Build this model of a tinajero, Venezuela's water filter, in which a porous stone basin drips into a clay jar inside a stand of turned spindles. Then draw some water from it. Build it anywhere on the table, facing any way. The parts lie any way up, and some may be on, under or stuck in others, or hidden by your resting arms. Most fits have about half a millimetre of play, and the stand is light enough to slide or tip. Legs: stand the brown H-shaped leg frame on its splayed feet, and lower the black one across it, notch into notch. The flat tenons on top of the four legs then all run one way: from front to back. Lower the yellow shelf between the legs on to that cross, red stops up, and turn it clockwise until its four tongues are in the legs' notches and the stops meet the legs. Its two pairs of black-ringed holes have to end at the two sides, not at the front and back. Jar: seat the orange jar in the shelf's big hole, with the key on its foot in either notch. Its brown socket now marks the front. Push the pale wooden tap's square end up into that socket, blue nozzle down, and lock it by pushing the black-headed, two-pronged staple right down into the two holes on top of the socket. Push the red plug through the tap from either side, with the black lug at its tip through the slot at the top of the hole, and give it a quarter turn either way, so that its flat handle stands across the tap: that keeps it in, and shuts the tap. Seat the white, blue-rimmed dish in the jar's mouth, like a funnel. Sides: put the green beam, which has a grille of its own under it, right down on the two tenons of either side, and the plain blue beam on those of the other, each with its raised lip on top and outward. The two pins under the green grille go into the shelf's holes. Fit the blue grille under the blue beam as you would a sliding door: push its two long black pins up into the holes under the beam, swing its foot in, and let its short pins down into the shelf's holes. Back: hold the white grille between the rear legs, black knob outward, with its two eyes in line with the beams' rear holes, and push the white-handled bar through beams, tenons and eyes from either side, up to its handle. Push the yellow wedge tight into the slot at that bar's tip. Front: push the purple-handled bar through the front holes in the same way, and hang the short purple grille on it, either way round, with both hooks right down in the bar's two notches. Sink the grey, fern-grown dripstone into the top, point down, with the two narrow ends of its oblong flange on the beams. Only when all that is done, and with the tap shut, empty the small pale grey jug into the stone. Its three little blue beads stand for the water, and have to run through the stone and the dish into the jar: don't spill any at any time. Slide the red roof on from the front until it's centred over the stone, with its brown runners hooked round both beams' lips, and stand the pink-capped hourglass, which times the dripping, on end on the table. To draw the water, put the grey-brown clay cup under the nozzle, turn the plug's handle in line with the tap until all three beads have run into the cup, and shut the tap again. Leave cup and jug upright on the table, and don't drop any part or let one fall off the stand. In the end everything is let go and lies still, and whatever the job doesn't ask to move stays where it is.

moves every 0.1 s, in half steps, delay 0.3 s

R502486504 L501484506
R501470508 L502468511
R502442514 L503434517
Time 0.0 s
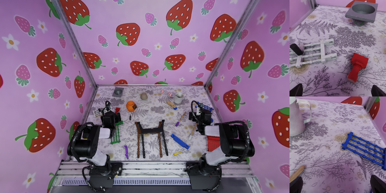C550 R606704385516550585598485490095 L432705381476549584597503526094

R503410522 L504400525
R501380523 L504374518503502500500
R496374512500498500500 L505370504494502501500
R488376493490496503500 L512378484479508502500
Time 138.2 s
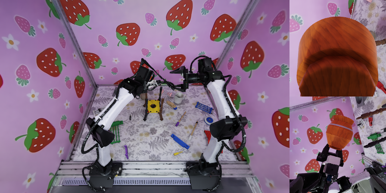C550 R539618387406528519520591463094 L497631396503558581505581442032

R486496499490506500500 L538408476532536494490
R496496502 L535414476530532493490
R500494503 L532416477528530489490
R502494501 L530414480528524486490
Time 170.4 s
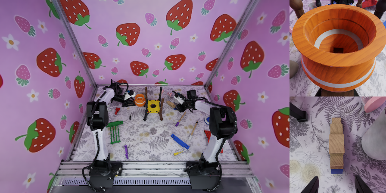C550 R570707400464581545578500563050 L485685393586550501501500400032

L522504507
L519506504
L516506502
L516504502
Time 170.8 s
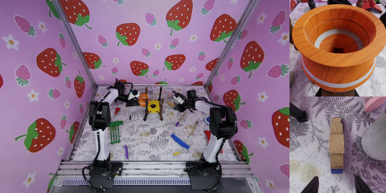C550 R570707400464581545578500563050 L492684393587550499499500400032

L513504502
L510502503
L510502503502496504490
L512504501502496504490
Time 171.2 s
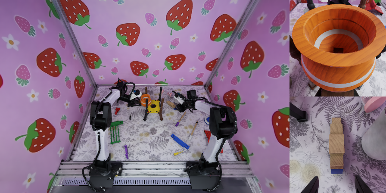C550 R570707400464581545578500563050 L495685393587549499499499400032

L514502501504498505490
L510502503504498505490
L505500504504496505490
L498500506504496505490
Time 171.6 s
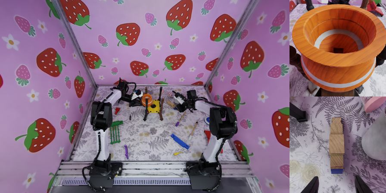C550 R570707400464581545578500563050 L497685393587549499499498400032

L495500506505496506490
L496500505505496506490
L494502505505496506490
L495500504504496505490
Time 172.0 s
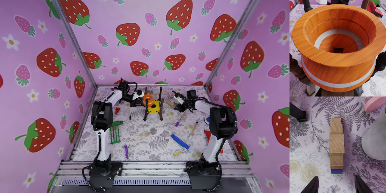C550 R570707400464581545578500563050 L498685393587549498499498400032

L496498502504498505490
L496496502
L496494502
L497494500
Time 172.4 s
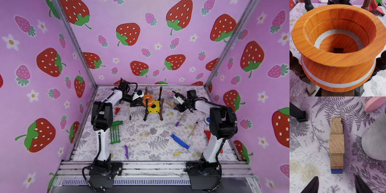C550 R570707400464581545578500563050 L498686393587550499500498400032

L498492499
L498492499
L500490500
L500492500
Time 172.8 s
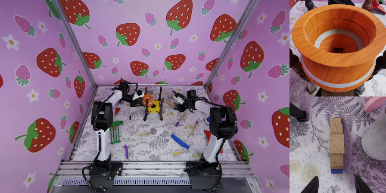C550 R570707400464581545578500563050 L498687393586551500501498400032

L500494500
hold
hold
hold
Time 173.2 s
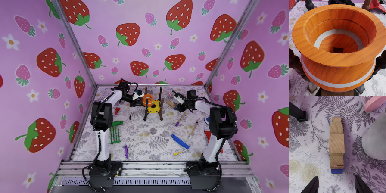C550 R570707400464582545578500563050 L497686393586552500501499400032

L513500499
L524498501
L536498502
L540500502
L529500504
L522502507
L518502509
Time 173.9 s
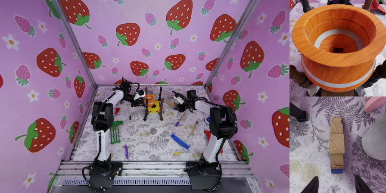C550 R570707400464582545578500563050 L502685393586551499499500400032

L518502509
L518504506
L515508506
L514514508
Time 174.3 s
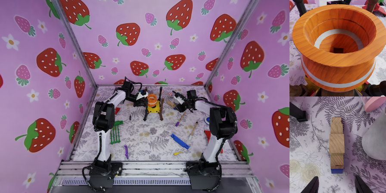C550 R570707400464582545578500563050 L505685393586551500500500400032

L512518507
L511520506
L508520506
L505516506
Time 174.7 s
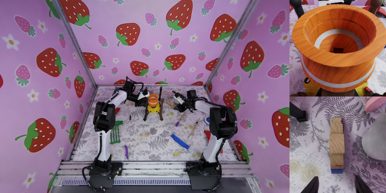C550 R570707400464582545578500563050 L508685393586551500500500400032

L502516507
L501516506
L501516506
L501516506
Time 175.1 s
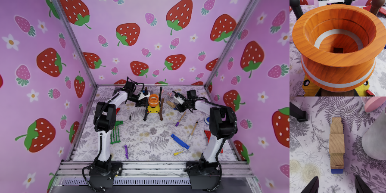C550 R570707400464582545578500563050 L508685393586551500500500400032

L502516504
L500516503
L502516501
L502514501
L502514501
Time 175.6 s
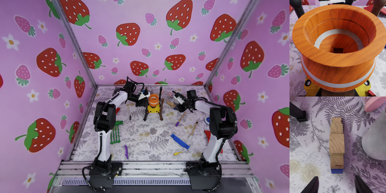C550 R570707400464582545578500563050 L509685394586551501501501400032

L500512500
L500510500
hold
hold
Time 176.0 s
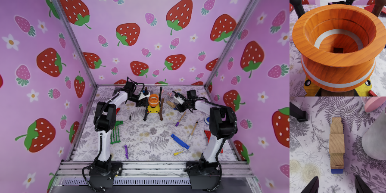C550 R570707400464582545578500563050 L509687394586551501501500400032

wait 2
L501504498502498501490
L501508498500496500490
L501506498
L500496500
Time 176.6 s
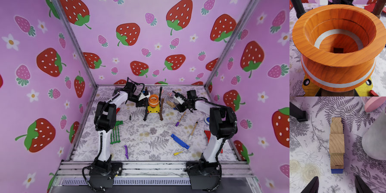C550 R570707400464582545578500563050 L509687394586551501501500400032

L500492500
L500490500
L500488500
L500488500
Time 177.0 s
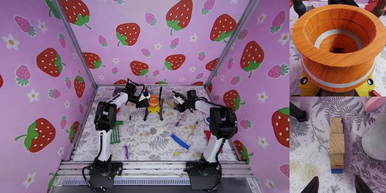C550 R570707400464582545578500563050 L509690394586552501502499400032

L500488500
L500488500
L500488500
L500488500
L500488500
L500488500
L500488500
L500488500
L500492500
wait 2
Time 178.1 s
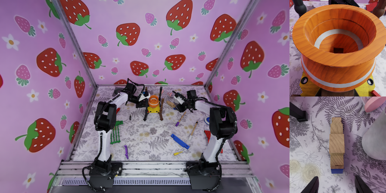C550 R570707400464582545578500563050 L509689394586552502503499400032

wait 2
L500508500
L500514500
L500520500
L500518500
L500514500
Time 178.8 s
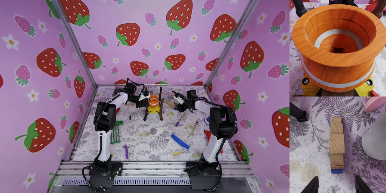C550 R570707400463582545578500563050 L509688394586552502503500400032

L502510501
L500510500
L500510500
L500510500
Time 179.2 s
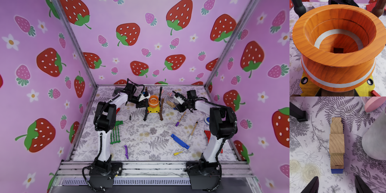C550 R570707400463582545578500563050 L509689393586551502503500400032

L500510500
L500508500
L500508500
L500508500
L500508500
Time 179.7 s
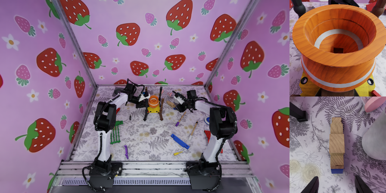C550 R570707400463582545578500563050 L509690393586551503503501400032

L500508500
L500506500
L500506500
L500506500
L500506500
L500506500
L500506500
L500506500
L500506500
L499506502
L496504502497498500490
L498502499498496499490
L500498497
L498498496500494500490
L498498493
L499500494499498504490
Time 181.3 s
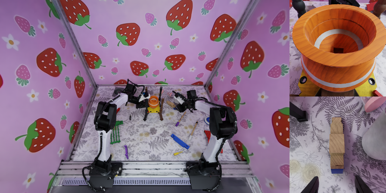C550 R570707400463582545578500563050 L509691394586550503503500400032

L498502496499500504490
L497502500499504504490
L495502504499506504490
L494502505498506503490
